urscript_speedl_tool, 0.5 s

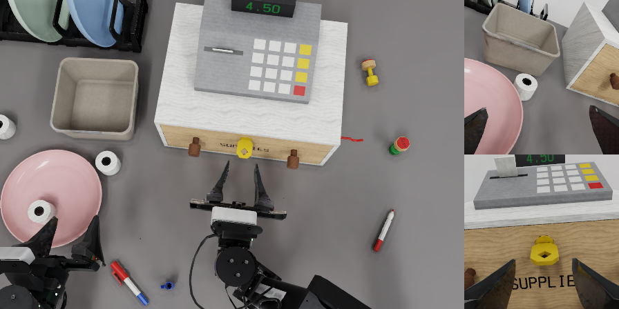R 33 790 200, 11 0 99, 99 8 -11, 49. L -260 781 98, 19 35 92, 92 -40 -4, 86. Camera 907, 2 96 28, 100 -2 0

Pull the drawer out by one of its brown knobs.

speedl(in_tool([-0.001, 0.100, -0.033, -0.02, -0.70, -0.09]), a=5) # right
rq_move(107) # right
speedl(in_tool([0.000, 0.000, 0.000, 0.00, 0.00, 0.00]), a=5) # left
rq_move(0) # left
